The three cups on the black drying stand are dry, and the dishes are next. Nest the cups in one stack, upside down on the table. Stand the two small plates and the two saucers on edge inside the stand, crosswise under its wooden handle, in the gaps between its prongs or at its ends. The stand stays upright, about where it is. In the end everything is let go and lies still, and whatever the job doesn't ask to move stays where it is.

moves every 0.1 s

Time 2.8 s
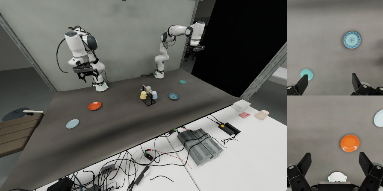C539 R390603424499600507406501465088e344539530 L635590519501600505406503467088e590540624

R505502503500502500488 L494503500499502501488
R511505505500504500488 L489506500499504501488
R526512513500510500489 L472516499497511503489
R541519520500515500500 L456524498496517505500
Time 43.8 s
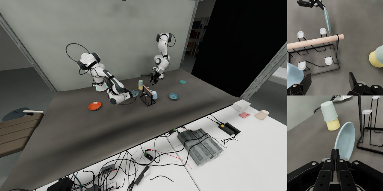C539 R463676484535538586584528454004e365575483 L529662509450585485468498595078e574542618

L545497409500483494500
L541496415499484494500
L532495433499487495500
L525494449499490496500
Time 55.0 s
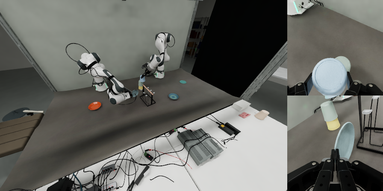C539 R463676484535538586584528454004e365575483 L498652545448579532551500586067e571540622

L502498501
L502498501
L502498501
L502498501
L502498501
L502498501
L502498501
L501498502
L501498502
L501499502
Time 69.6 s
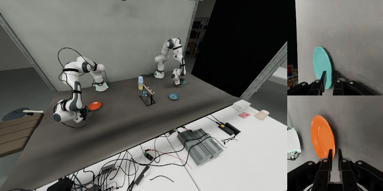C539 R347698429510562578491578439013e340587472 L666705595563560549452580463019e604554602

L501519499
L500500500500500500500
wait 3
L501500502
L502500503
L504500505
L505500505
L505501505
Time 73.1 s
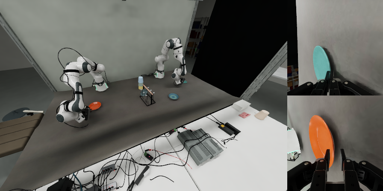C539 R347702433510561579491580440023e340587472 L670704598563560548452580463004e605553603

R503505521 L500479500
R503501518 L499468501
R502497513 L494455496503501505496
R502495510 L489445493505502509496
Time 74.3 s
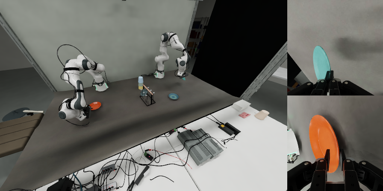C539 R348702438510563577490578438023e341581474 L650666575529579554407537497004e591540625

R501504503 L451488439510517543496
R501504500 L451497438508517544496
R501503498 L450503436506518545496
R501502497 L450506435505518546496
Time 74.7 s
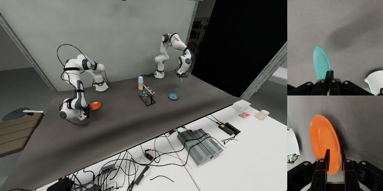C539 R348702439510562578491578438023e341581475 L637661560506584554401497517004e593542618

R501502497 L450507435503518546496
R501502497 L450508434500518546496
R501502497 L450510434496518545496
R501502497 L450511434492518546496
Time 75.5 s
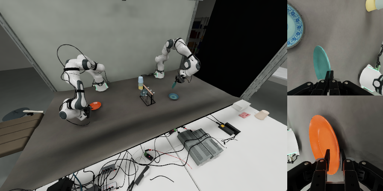C539 R348703438510562578491578438023e341581474 L612663529459578548445437555004e606558597

R500501498 L447513434481515544496
R500500500 L447514434479515544496
L447515435475513543496
R500498501 L447515436473512542496
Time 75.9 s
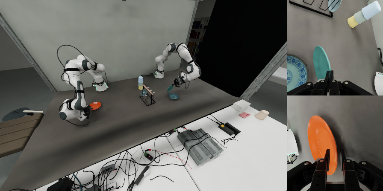C539 R348703438510562577491578438023e341582474 L598667512439568540479438576004e613570589

R500497501 L448515437472510541496
R500497501 L448515436472509540496
R500497502 L446516438475507536496
R500498501 L444516441479505532496
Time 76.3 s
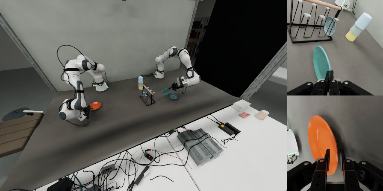C539 R348703438510562578491578439023e340582474 L585671498423555532506457590004e617584583

R500498501 L444515449485503524496
L445514457490501518496
L454510467494500512496
L462506474496500509496
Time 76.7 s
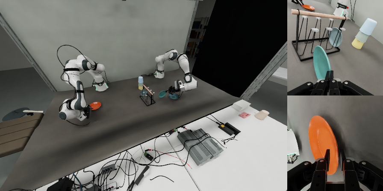C539 R348703438510562578491579439023e340582474 L573676489417548529514467593004e616595577

L474502482498500507496
L483500486498499507496
L488500489499498507496
L490501491500498507496
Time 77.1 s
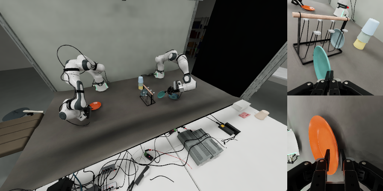C539 R348703438510562578491579439023e340582474 L570675487417548529514468594004e615597576

L489502492500498507496
L489502492500498507496
L490503494500499506496
L492503495500500505496
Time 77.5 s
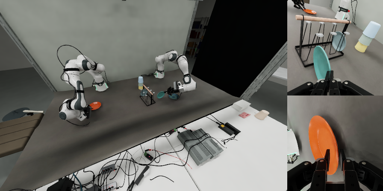C539 R348703438510562578491579439023e340582474 L569676485415545527514469594004e615599575

L494502497
L497499499
L499497501
L501496502
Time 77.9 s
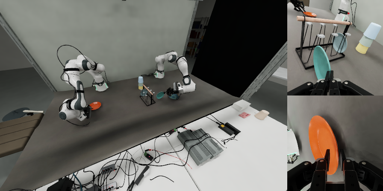C539 R348703438510562578491579439023e340582474 L567677484414542528515469594004e614602574

L502496502
L501498503
L501499503
L501500503
L501500503
L501500503
L501500503
L501500503
L500500503
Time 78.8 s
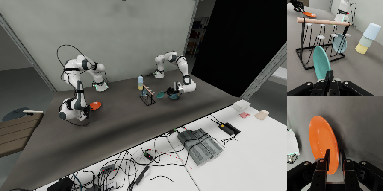C539 R348703438510562578491578439023e340582474 L567676484414542528515470594004e614602574

L500501503
L500501503
L501502502
L502502501
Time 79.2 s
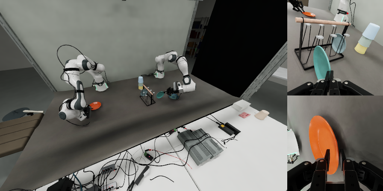C539 R348703438510562578491578439023e340582474 L567676485414542528516469594004e614602575

L502501500
hold
hold
hold
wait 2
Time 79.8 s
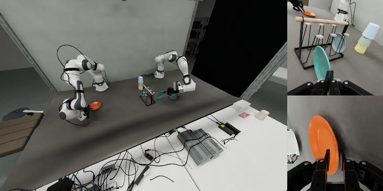C539 R348703438510562578491579439023e340582474 L568676485414543528515469594004e614601575

R500500501501500500477 L497501498
R500500500501500500477 L495501496499499499496
R500500500500500500479 L488501492498499498496
R500501499500500500495 L481501489497499497496
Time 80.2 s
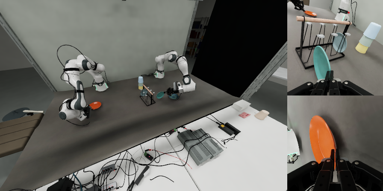C539 R348703438510562578491579439005e340582474 L567676484414544527514469594004e614601575

R500501499500500500495 L474500487497500497496
R500501499500500500495 L469500485497500497496
L469501485
L470501485
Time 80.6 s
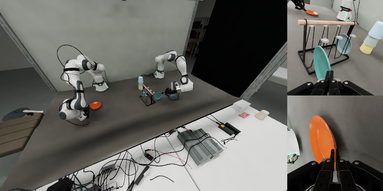C539 R348703438510562578491579439005e340582474 L560676481416547526514472595004e611600574

R500497499 L473501486
R500493499 L475500485
R500481499 L475500483
R500470499 L474500481
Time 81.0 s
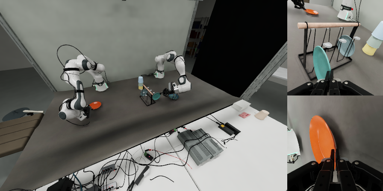C539 R348701438510561578491579439005e340581475 L553677479416548526514473595004e607600572

R508459501501503503495 L468501478501495501496
R516453503502506506495 L463502476501493502496
R535458508504512513495 L460505474501491503496
R551466513506517519495 L460507476502489503496
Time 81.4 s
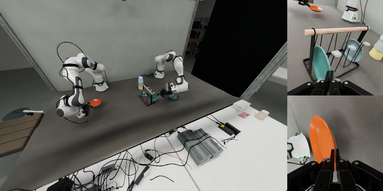C539 R353689438513560579481580443005e341576477 L545677474416549522510474596004e604600571

R567477518509522525495 L467513480502491503496
R576484522511524529495 L475517484502493503496
R579488523512526531495 L483519488502495503496
R578489522513526532495 L489521489502496503496
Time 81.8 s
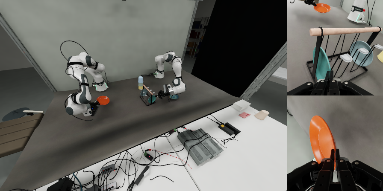C539 R376684443517555582447575461005e349574479 L539682472415549518505474596004e602601570

R576488521514526533495 L492517489502496503496
R575487520514526533495 L493513489502497503496
R574488519515526534495 L493508489501498502496
R575489517515525534495 L494507490
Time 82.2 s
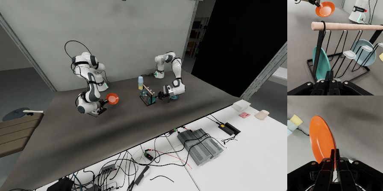C539 R400680450522549584417555490005e357574481 L538684472414548517504473596004e602603570

R575490516516524534495 L494507490
R576491515517523534495 L494506490
R577493513517522534495 L494506490
R578494511518521535495 L494506490
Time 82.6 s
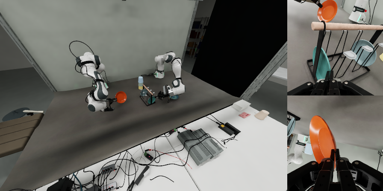C539 R424675456528543586405523520005e365575483 L538685471414548517504473596004e602604570

R578496511518520534495 L496506491
R579497511518519533495 L499504491
R575501514516516528495 L503501493
R571504517514513523495 L506499494
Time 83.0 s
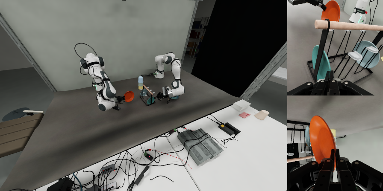C539 R446673462532537587409487539005e373579484 L536687470413546517504471596004e600607569

R561509518509508516495 L505498495
R554514517505505510495 L503498497
R540514512502503505495 L502498498
R530513507500502503495 L502498498
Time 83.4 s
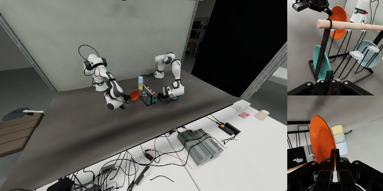C539 R460674469532535588413475542005e379583486 L536687470413546517504471596004e600608569

R519510501 L502498498
R513507496 L502498498
R510505494 L502498499
R510505494 L502498499
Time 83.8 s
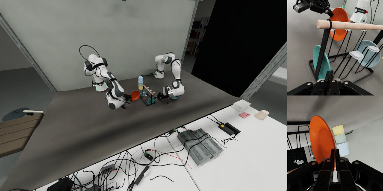C539 R462675469532536588413474542005e380583486 L537686469413547517504472596004e600608569

R509506495 L501498500
R509506495
R508506496
R506506498
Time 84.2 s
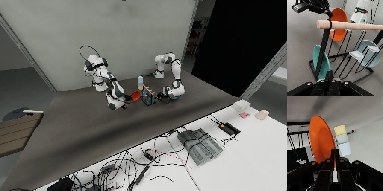C539 R463675468533536587414474544005e380584486 L537686469413547517503472596004e600608569

R504504499
R502502500
hold
R499499500 L500500502
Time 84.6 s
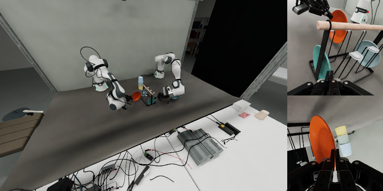C539 R465677468533536587414474543005e381586485 L537686469413547516503472596004e600608569

R498498500 L500500502
R498498500 L500500503
R498498501 L500500503
R498498501 L500500503
R498498502 L500500503
R498498502 L500500503
